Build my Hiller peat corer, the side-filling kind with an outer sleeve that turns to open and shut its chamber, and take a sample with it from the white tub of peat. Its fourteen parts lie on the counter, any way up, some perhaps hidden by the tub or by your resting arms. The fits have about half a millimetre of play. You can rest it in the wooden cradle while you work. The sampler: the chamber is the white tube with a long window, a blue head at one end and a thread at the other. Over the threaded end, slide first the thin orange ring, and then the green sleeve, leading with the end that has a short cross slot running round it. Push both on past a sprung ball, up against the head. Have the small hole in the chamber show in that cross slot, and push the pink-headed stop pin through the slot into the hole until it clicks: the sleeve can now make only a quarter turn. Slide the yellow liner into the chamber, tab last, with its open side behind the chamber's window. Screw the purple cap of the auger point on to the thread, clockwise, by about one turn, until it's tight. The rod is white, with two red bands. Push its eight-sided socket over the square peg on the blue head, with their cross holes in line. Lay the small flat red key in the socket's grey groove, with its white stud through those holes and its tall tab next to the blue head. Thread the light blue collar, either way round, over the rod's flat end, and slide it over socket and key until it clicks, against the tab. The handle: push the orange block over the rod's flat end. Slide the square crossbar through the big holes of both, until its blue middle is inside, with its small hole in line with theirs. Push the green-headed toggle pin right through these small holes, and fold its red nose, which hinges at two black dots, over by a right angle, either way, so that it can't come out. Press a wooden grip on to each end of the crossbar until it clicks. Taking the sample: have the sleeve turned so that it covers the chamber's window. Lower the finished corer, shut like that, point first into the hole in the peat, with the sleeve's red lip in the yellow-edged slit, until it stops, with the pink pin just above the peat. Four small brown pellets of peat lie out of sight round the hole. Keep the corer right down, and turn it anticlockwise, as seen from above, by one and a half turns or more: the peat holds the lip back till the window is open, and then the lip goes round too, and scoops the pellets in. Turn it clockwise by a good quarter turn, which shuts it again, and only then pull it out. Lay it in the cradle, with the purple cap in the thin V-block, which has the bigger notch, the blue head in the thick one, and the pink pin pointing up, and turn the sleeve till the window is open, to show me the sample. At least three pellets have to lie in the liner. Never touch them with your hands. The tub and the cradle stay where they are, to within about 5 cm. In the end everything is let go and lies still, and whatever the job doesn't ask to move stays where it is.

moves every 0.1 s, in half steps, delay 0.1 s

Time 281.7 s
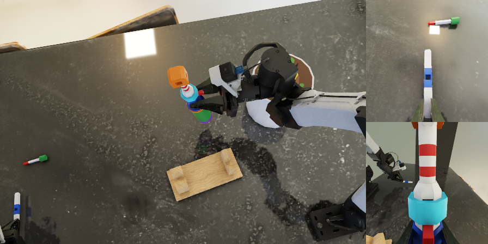C567 R486658328401505484484495599030 L372703271489565575599500515010

L503434619508470479491
L527442623514468472491
L544444621518468469491
L563440614523472468491
L575436606527474468491
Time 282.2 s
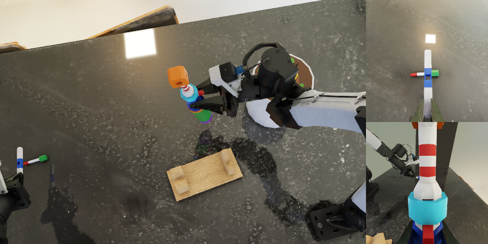C567 R486658328401505484484495599030 L380689298491560580599494515010

L588434593527478465491
L596430584530482463491
L605428569530484461491
L612426561530488459491
L620428544527490454491
